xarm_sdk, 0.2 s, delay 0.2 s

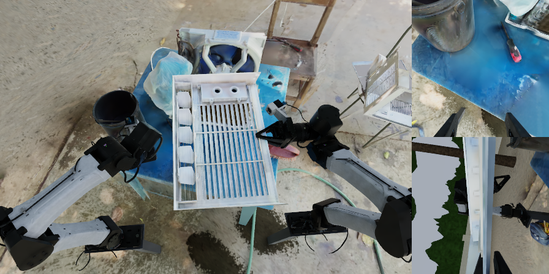R 220 -150 305, -3 100 1, 13 1 -99, 11. L 250 232 215, 57 8 -82, 15 -99 1, 52. Camera -110 24 882, 51 -1 -86, -7 -100 -3
right.set_servo_cartesian([220.1, -149.9, 304.7, -89.4, -7.4, 1.5])
right.set_gripper_position(97)
left.set_servo_cartesian([249.8, 232.0, 215.3, 179.2, -34.9, 9.2])
left.set_gripper_position(467)

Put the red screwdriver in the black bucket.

right.set_servo_cartesian([224.1, -159.1, 340.9, -91.4, 1.8, 0.8])
right.set_gripper_position(0)
left.set_servo_cartesian([272.6, 217.1, 187.6, 177.6, -39.7, 13.3])
left.set_gripper_position(459)
